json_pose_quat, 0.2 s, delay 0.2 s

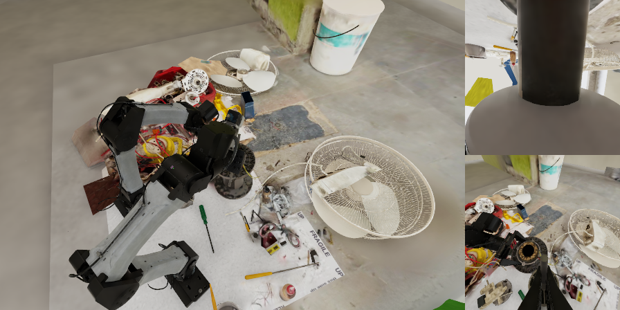R 293 -89 370, 80 28 -52, 34 -94 2, 7. L 347 11 187, 13 -94 -31, 99 14 -3, 91. Camera -5 -392 893, 41 44 -80, 73 -68 0
{"right": {"position": [0.293, -0.089, 0.370], "rotation": [0.077, -0.859, -0.156, -0.481], "gripper": 0.007}, "left": {"position": [0.347, 0.011, 0.187], "rotation": [0.436, 0.525, 0.617, -0.392], "gripper": 0.091}}

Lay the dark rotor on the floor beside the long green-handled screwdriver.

{"right": {"position": [0.253, -0.115, 0.348], "rotation": [0.069, -0.901, -0.193, -0.382], "gripper": 0.000}, "left": {"position": [0.348, 0.013, 0.186], "rotation": [0.435, 0.523, 0.620, -0.391], "gripper": 0.081}}
